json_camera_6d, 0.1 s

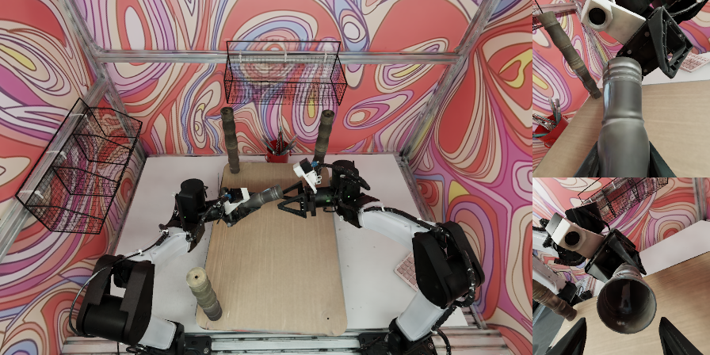R 46 66 788, -99 10 8, 4 -36 93, 65. L -35 70 805, 92 -18 34, 29 90 -31, 36. Camera 894, 1 -63 -78
{"right": {"position": [0.046, 0.066, 0.788], "rotation": [-0.120, -0.929, -0.349, 0.043, -0.356, 0.934], "gripper": 0.065}, "left": {"position": [-0.035, 0.070, 0.805], "rotation": [0.256, -0.389, -0.885, 0.291, 0.904, -0.314], "gripper": 0.036}}

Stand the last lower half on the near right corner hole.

{"right": {"position": [0.025, 0.051, 0.786], "rotation": [-0.097, -0.918, -0.386, 0.067, -0.392, 0.917], "gripper": 0.066}, "left": {"position": [-0.035, 0.071, 0.806], "rotation": [0.258, -0.399, -0.880, 0.294, 0.900, -0.321], "gripper": 0.030}}
